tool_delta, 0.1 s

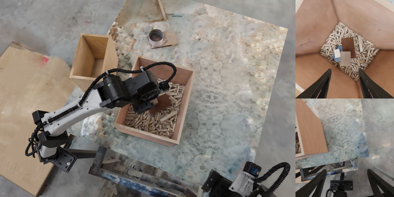R 244 626 -79, 24 88 41, 86 0 -50, 94. L -2 704 213, 36 91 21, 34 8 -94, 63. Camera 942, 0 96 29, 100 0 0

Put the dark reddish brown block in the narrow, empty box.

L498500504500499500499
